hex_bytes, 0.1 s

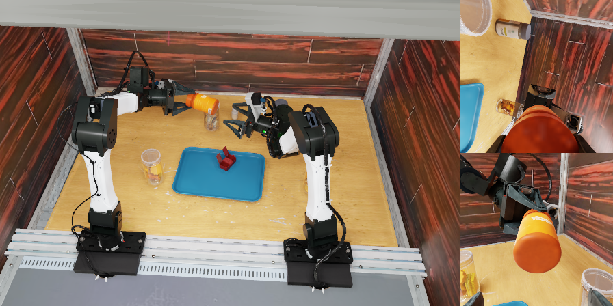R 11 886 1001, -93 -10 35, 35 0 94, 82. L -128 865 1054, 94 23 24, 18 -96 19, 53. Camera 1093, 0 73 68, 100 -1 0

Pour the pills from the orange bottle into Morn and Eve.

8138098B88088117F31DF8008008008008008008AD
